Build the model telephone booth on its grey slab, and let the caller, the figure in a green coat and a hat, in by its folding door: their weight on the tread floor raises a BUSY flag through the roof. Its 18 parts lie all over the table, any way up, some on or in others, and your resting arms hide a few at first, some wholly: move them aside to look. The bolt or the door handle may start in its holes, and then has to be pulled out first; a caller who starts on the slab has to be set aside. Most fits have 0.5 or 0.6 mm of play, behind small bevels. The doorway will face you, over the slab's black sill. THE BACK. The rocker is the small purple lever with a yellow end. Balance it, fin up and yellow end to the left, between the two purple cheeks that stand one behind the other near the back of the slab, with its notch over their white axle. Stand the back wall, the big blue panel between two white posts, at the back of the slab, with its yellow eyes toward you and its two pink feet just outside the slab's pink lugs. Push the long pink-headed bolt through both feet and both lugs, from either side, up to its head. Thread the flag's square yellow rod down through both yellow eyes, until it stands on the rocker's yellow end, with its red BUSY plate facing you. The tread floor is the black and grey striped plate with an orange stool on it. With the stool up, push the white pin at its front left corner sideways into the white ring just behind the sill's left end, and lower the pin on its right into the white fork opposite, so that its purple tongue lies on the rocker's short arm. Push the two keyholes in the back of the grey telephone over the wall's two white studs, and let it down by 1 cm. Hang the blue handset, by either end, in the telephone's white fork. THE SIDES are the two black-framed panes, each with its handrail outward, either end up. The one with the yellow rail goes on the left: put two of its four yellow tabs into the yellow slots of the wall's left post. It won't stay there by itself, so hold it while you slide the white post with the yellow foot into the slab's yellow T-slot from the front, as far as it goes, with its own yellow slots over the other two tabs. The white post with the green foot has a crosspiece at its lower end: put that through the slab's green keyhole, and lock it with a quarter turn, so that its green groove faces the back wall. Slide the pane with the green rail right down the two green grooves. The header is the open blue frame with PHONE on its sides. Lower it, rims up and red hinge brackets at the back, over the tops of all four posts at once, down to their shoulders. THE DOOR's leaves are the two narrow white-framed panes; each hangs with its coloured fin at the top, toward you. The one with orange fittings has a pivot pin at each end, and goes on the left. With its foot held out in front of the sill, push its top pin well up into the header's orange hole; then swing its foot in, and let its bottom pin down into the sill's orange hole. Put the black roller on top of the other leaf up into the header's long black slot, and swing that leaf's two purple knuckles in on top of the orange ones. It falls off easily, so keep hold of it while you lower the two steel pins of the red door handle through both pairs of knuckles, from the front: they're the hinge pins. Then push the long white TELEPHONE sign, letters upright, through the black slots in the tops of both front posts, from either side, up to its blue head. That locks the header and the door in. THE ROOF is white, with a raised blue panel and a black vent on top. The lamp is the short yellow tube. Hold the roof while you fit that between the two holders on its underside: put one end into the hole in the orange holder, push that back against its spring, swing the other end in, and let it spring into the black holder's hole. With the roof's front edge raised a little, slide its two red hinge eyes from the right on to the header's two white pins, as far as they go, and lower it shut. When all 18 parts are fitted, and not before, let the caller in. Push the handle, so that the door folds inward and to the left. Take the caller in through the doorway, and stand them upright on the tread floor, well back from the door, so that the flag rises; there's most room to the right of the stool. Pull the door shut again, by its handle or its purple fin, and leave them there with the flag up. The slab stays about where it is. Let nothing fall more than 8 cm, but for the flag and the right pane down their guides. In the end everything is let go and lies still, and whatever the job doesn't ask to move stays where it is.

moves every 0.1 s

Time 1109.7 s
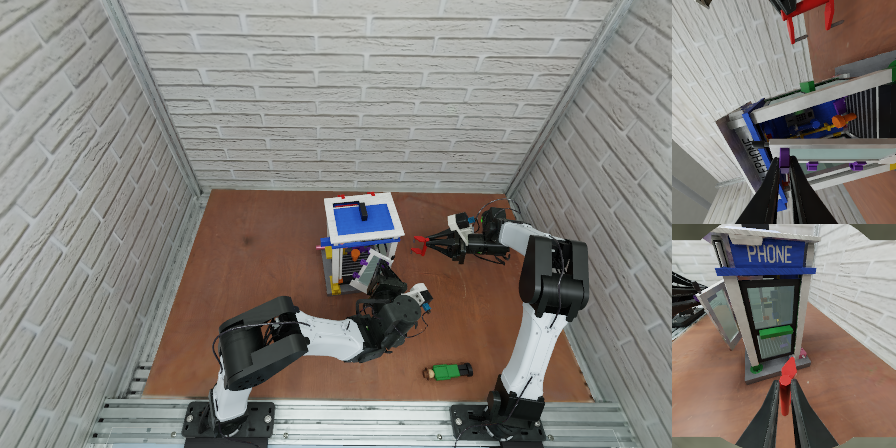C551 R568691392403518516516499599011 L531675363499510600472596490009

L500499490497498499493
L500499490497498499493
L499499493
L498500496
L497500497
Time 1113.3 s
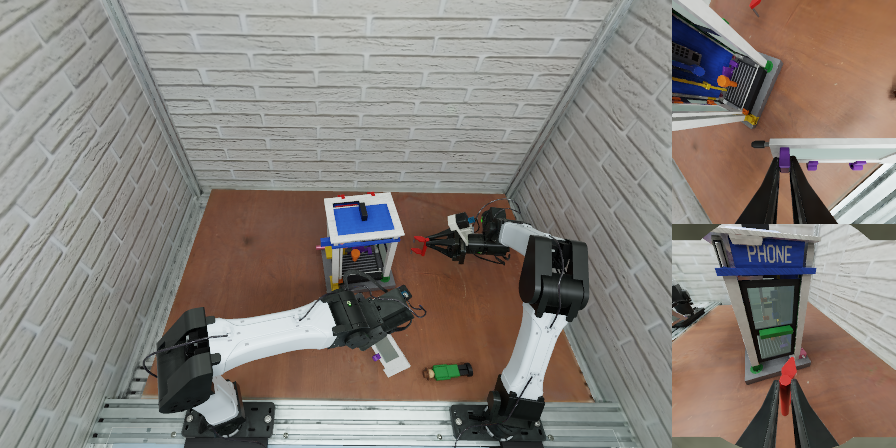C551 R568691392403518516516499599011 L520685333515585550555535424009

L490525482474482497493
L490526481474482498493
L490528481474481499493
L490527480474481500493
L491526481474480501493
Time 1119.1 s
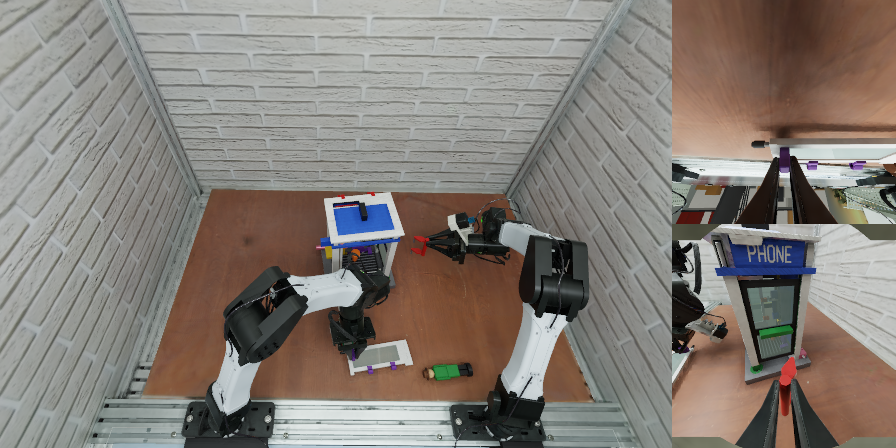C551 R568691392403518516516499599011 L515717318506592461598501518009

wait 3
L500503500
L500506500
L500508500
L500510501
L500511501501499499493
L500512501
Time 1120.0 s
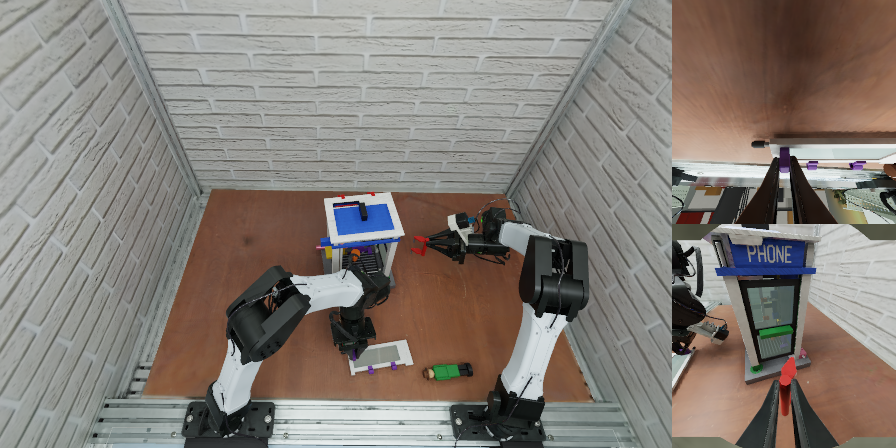C551 R568691392403518516516499599011 L516718319506592462598501518009

L499510500
L498508499
L498506499
L498505498
L498505498
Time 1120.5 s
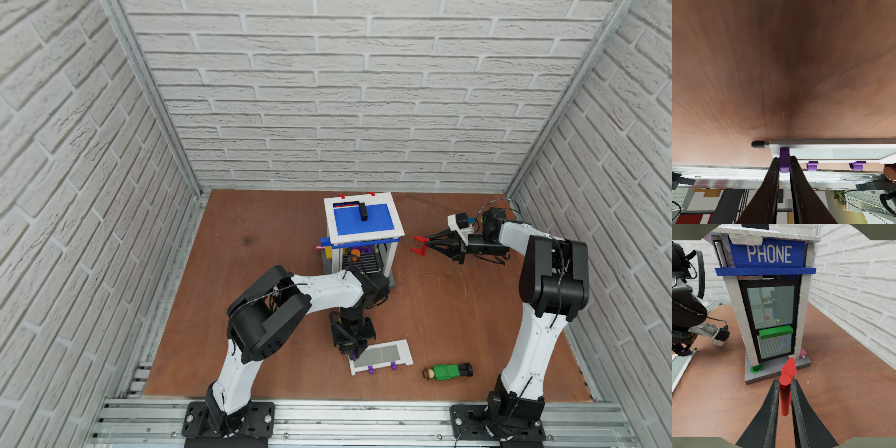C551 R568691392403518516516499599011 L516719319507592462598500519009

L498505498
L500500500
L500500500
L500499501
hold
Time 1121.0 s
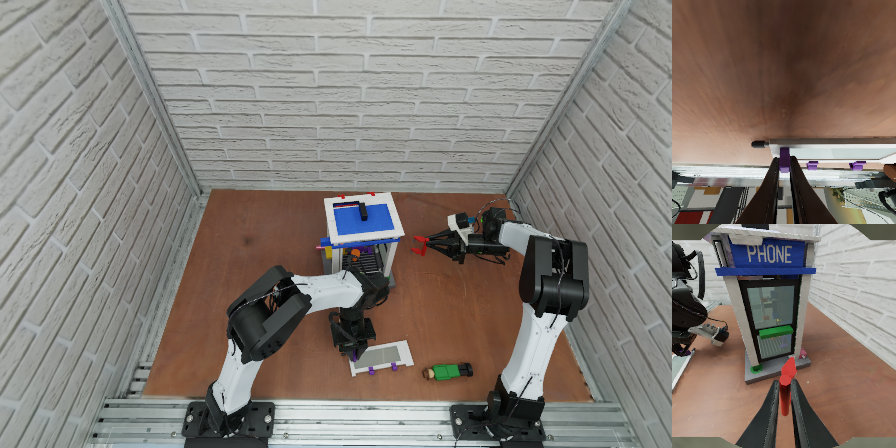C551 R568691392403518516516499599011 L516719318508592461598500519009

L499499501501500500523
L499500501501500500523
L499500501501500500518
hold
hold
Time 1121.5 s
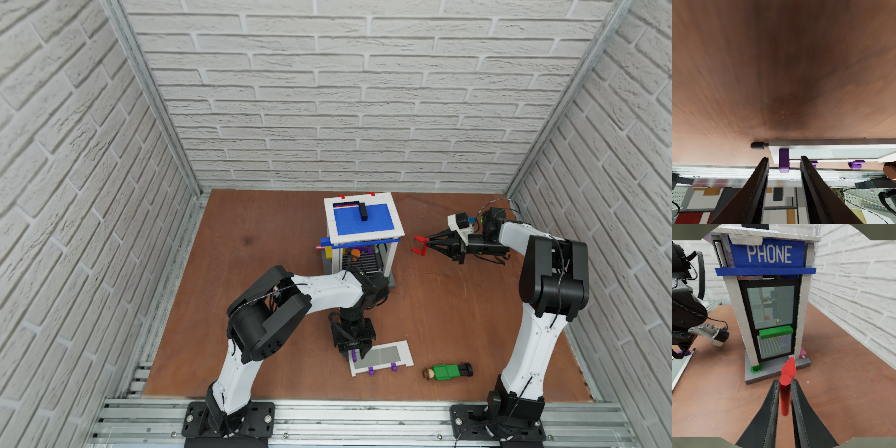C551 R568691392403518516516499599011 L516720318508592461598500519031

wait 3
L500492502
L500487503
L500478505
L500469507
L501464508
L500464507
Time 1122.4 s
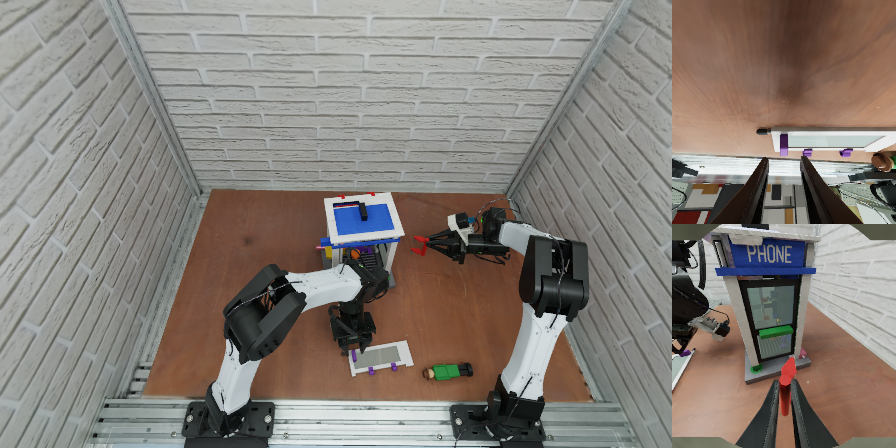C551 R568691392403518516516499599011 L516714321508592461598500520031

L498474503
L498483500
L498489498
L499490499
L501491500
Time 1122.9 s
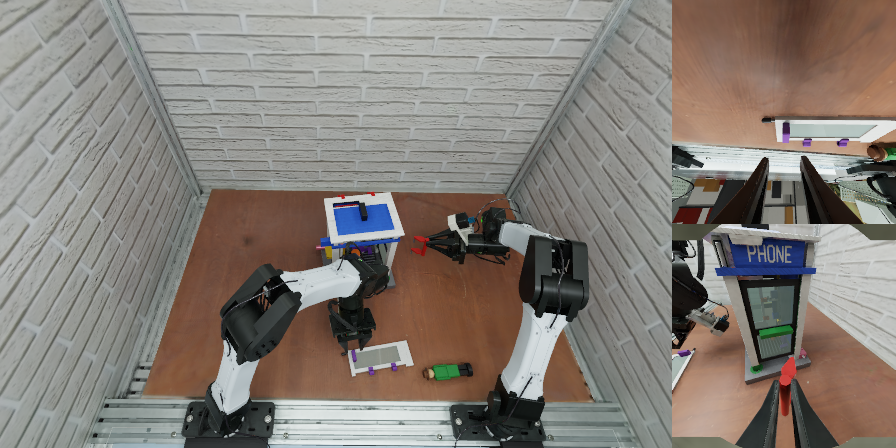C551 R568691392403518516516499599011 L515711321507592460598501520031

L501491501
L502491501
L502493501
L501496501
hold
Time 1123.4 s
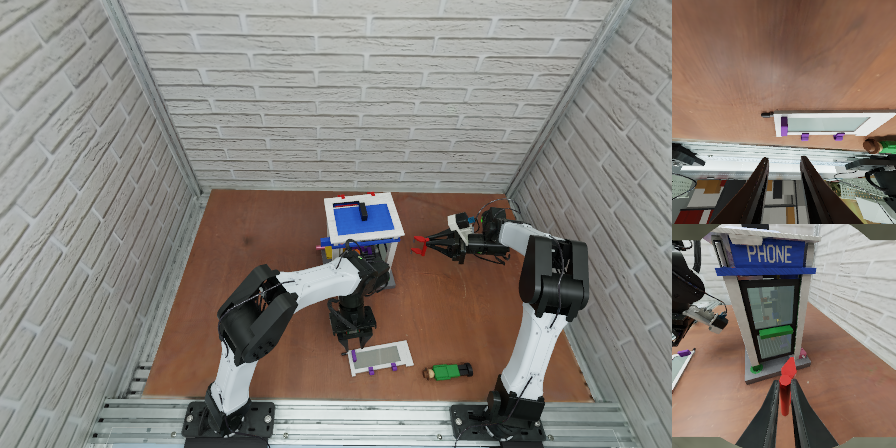C551 R568691392403518516516499599011 L516708321508592461598500519031

hold
hold
hold
R500491494496501497490 L502499506506505498500
R501482488492502494490 L503497511512509496500
R502469481492504492490 L504494514516511494500
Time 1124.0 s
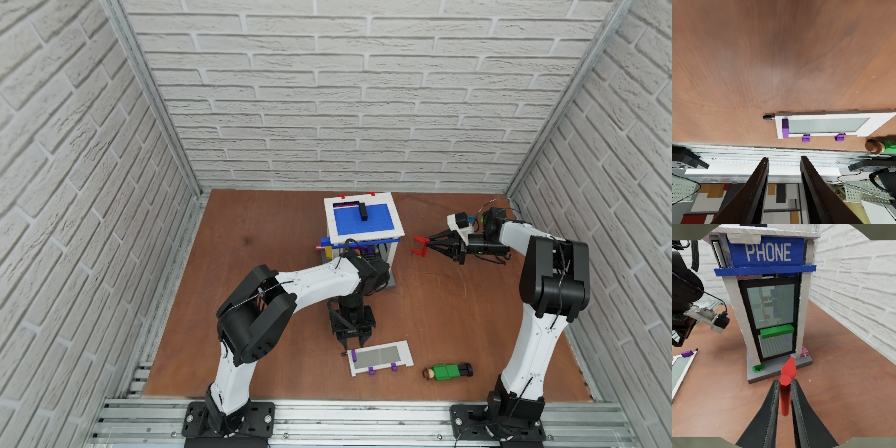C551 R568689390403520516517502599011 L515707323507593465599498515031

R501456476493505491490 L506491514517512493500
R501453475495505491490 L505492511516511494500
R500457476495506492490 L505495509515511495500
R500464474494507493490 L504496508515511495500
R499468472493508493490 L505495510516511494500
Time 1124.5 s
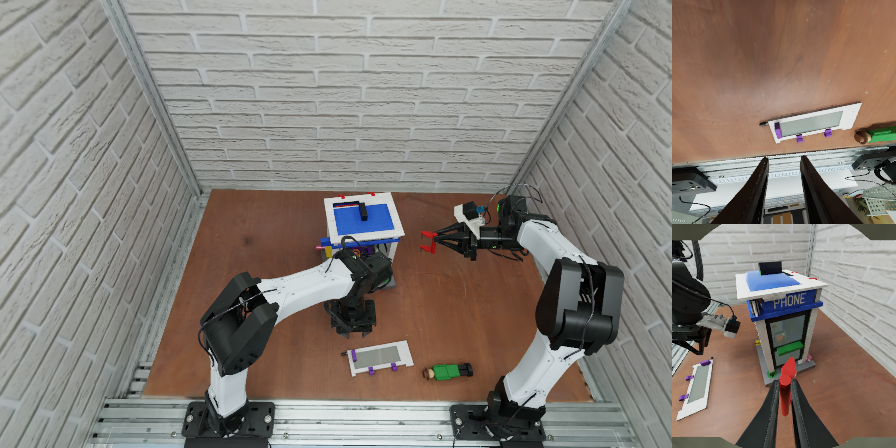C551 R568672382407529521523502597011 L516702327512598482599488502031

R499465474496510494490 L507494510517511494500
R498462475498512495490 L509493511518511494500
R497464477500512496490 L510493511517510494500
R494463480502514498490 L511493512518510494500
R491463482505516500490 L511492513519510494500
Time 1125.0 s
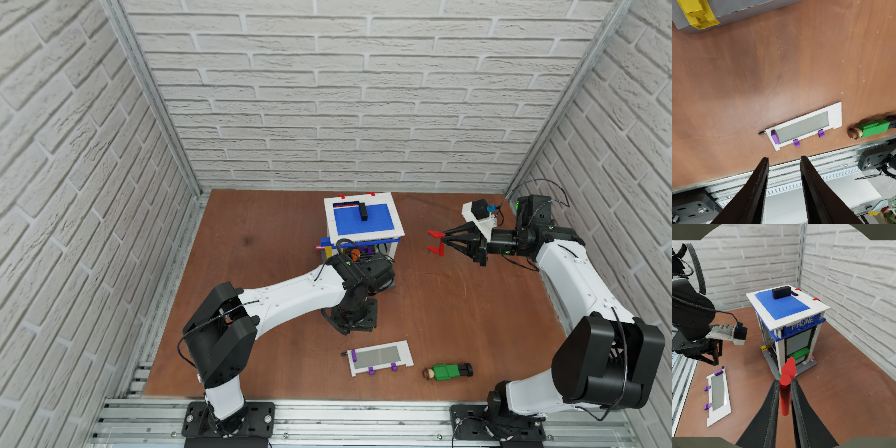C551 R567657370412534533535502594011 L518698330517599499598483487031

R491466485505516501490 L512493513518509494500
R485468486508516503490 L514490514520510493500
R480471487510515506490 L517488516523510492500
R484482493508512505490 L515491513519508494500
R487484498508510505490 L517488514521508493500
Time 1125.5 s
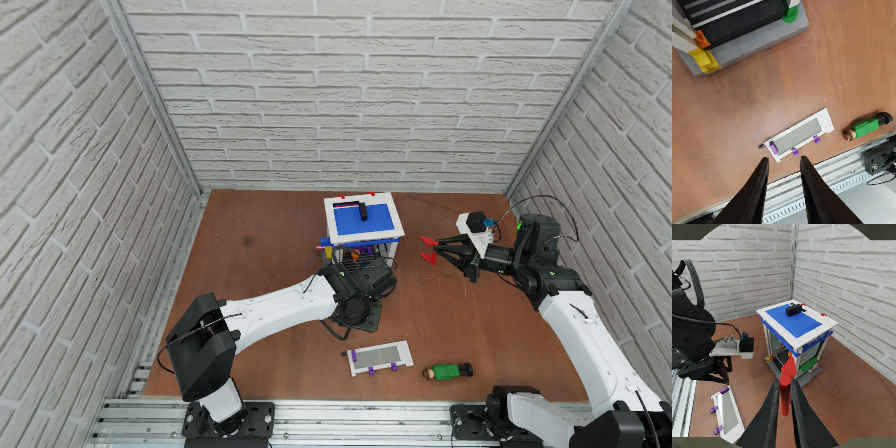C551 R559650360415528545546498589011 L521693333524596517594481472031

R487487502508509505490 L519486516523508492500
R484492498507507506490 L521482516526509491500
R484488496508507508490 L524477516528509490500
R486488494508505507490 L526473517529508489500
R485492491506503506490 L525471517530507489500
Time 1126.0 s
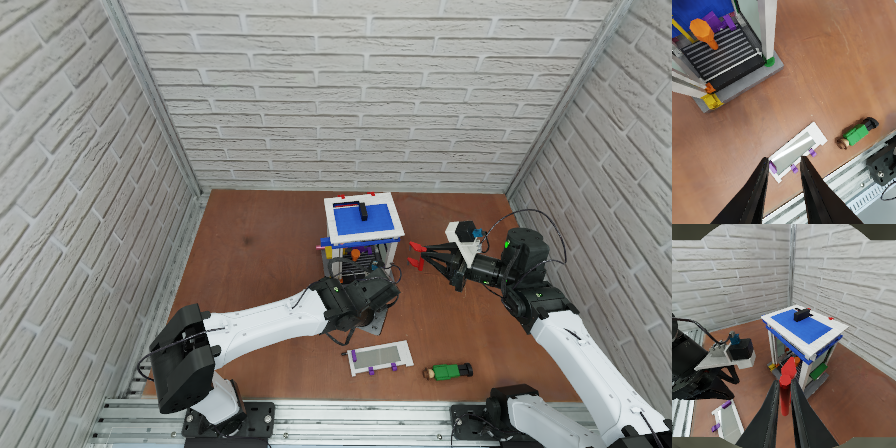C551 R552652356415523547549500587011 L526687335534586538589484457031

R491491495506503504490 L525469515531506488500
R497490500506503503490 L525466514531505487500
R501488504507504502490 L526462513531503486500
R501488504506504502490 L526458512531502485500
R501489503506503502490 L525456511531500483500
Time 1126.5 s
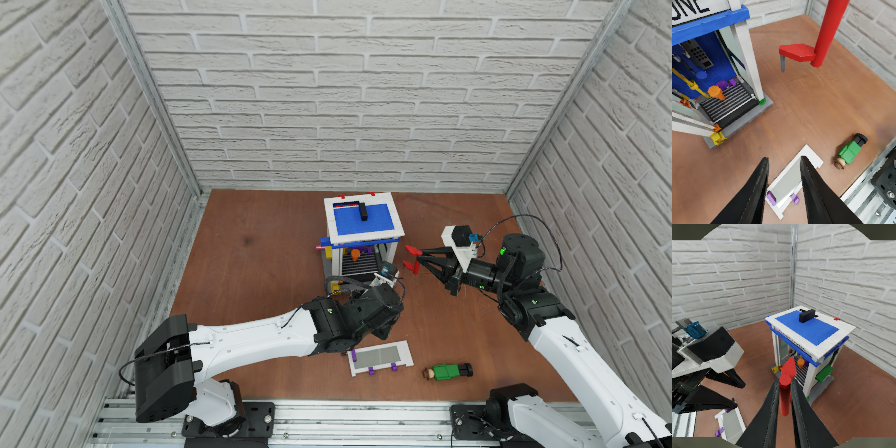C551 R550652354415522548549501587011 L532678337546566560583492445031

R501489503506503502490 L523454509531499482500
R501490502506502501490 L521452508531497481500
R500492502504501501490 L519449507530496480500
R500496501 L515448506529494478500
L512446505528493477500
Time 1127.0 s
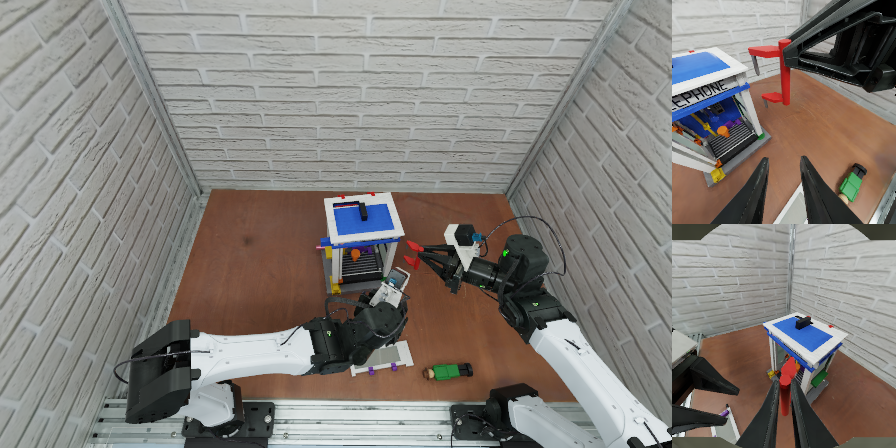C551 R550649355416518550551497586011 L538667338553536576582498443031

L509449505526491476500
L507453505525490475500
L505467505521489478500
L503482505518490482500
L503493503513492487500
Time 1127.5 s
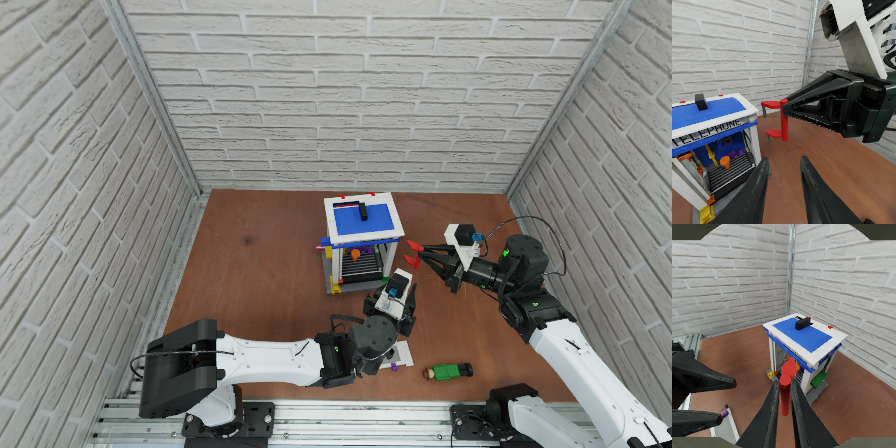C551 R550649355416518551551497586011 L541657340549505587587496451031

L503497501511495489500
L506500505507498492500
L508503508505499494500
L510504510503500496500
L509502509502501496500
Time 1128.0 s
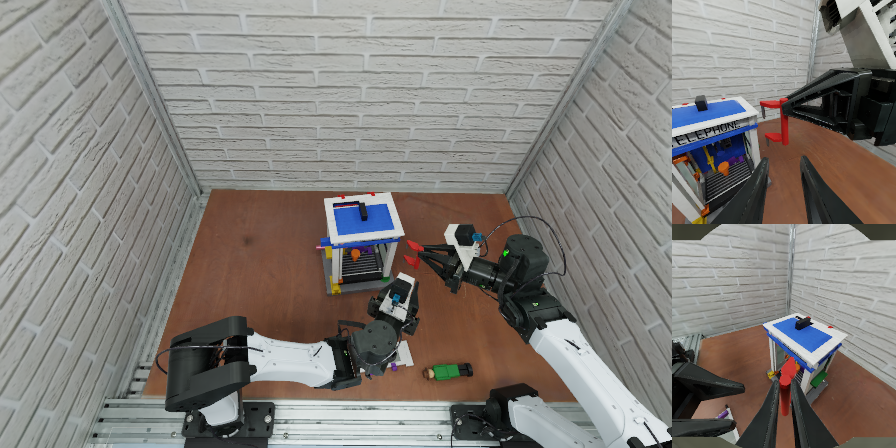C551 R550649355416518551551497586011 L543660342546499589589498454031

L508497509502501495500
L508494508502501494500
L509495508502501494500
L510497508502501495500
L509497508501501496500
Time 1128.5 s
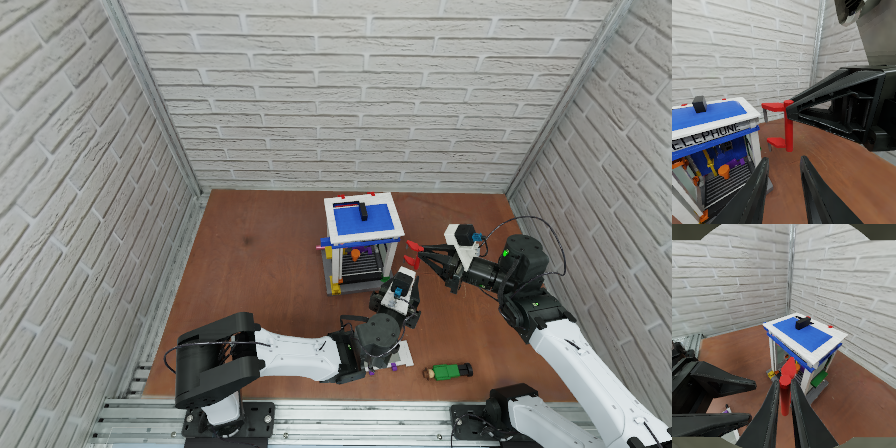C551 R550649355416518551551497586011 L544660346544499590590498456031

L509497508501501496500
L508497505501502496500
L508500503501502496500
L507502500501503497500
L507502500501502497500
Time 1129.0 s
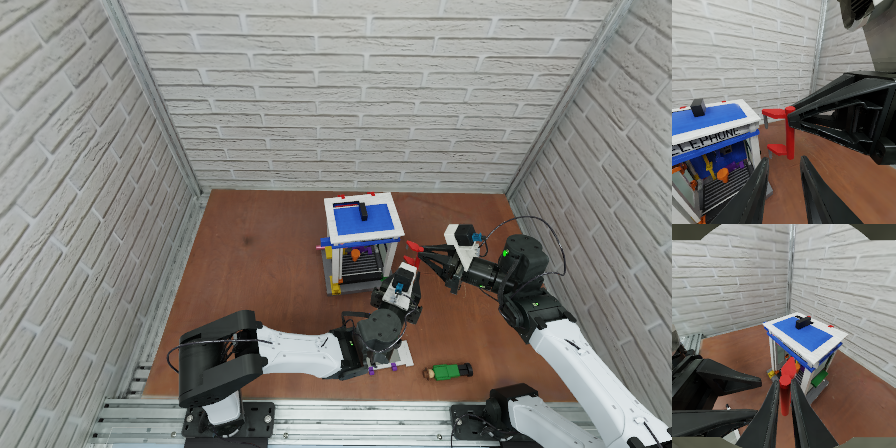C551 R550649355416518550551498586011 L544659348544498590590497456031

L506501500501502497500
L506501500501502497500
L505499500501502496500
L503496500501501496500
L501494500501501496500
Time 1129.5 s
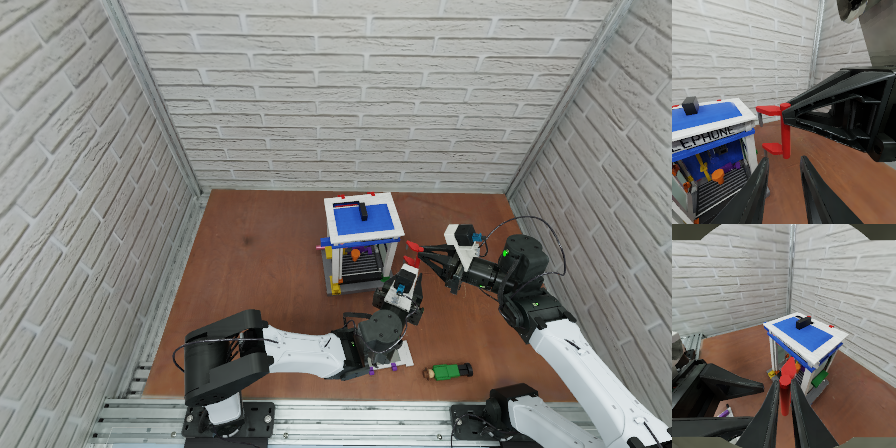C551 R550649355415518550551498586011 L546660348545498589589496455031

L500496500
hold
hold
hold
L500502500
L500502500
L500502500
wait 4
L500502500
hold
hold
hold
L503502506
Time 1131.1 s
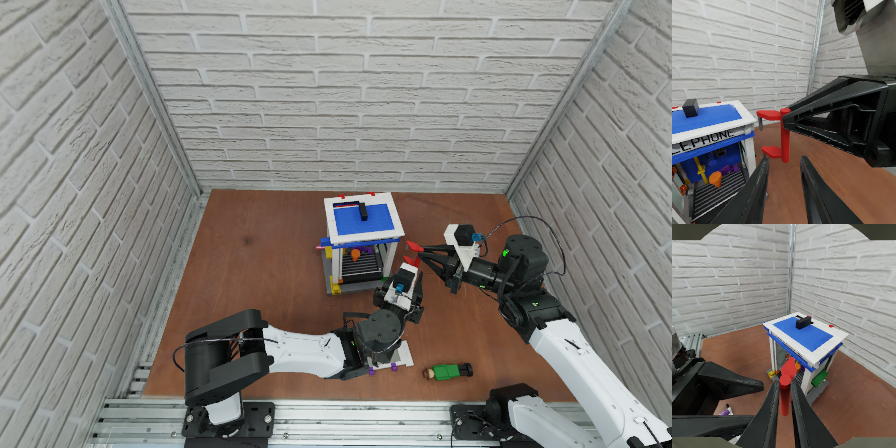C551 R550650355415518550551498586011 L546659348546496589589495454031

L506502511499499500500
L507501511
L507498510
L506497508499500499500
L505496507
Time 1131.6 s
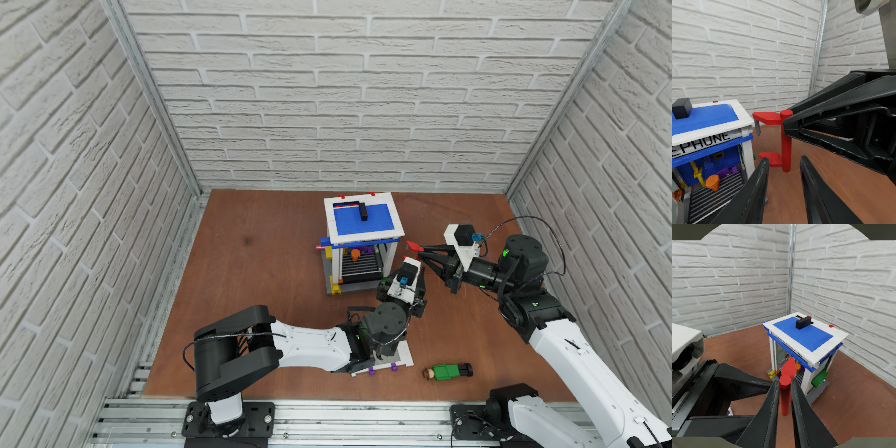C551 R550650355415518550551498586011 L548660352544497590589495456031

L505497507
L505498507
L505499508
L505498508
L504497505
